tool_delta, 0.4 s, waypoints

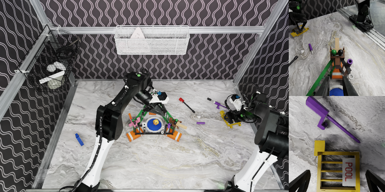R 507 853 541, -14 88 46, 96 1 27, 92. L 90 716 477, 75 51 -42, -49 1 -87, 23. Camera 891, -1 78 63, 100 1 0

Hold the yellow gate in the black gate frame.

R496502524498499501501 L500500500500500500501
